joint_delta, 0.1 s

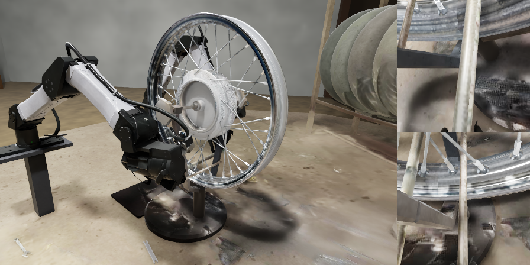R joints 12 153 120 -50 -52 -72, 478 -13 232, -8 80 -60, 99 1 -12, 7. L joints 17 122 57 -6 48 103, 401 243 214, 42 -64 -64, -88 -11 -47, 16. Camera 947 -460 593, -64 70 -33, 73 68 3

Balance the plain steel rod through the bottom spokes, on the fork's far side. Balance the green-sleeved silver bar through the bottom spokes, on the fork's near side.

R504523521494505513493 L487493480544514474484
